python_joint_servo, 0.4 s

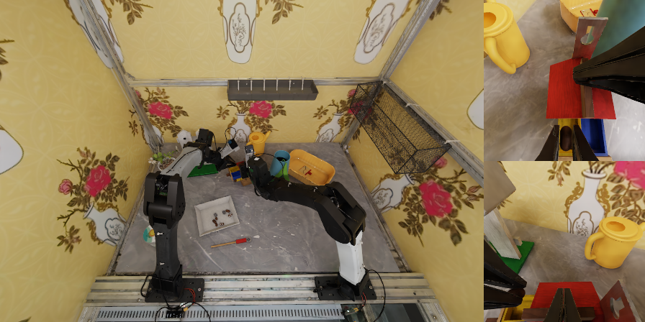R joints 41 120 80 20 21 8, 487 42 154, 89 31 -32, 32 -95 0, 0. L joints -10 124 104 -41 42 48, 487 103 137, 24 -72 -65, -94 -34 3, 12. Camera -59 61 802, 64 0 -77, -1 -100 -1
right.servo_j([0.723, 2.099, 1.396, 0.349, 0.372, 0.138])
right.gripper.move(0.000)
left.servo_j([-0.179, 2.161, 1.812, -0.714, 0.728, 0.840])
left.gripper.move(0.012)

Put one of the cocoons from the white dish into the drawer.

right.servo_j([0.725, 2.115, 1.386, 0.277, 0.367, 0.135])
left.servo_j([-0.181, 2.172, 1.782, -0.669, 0.727, 0.841])
left.gripper.move(0.010)
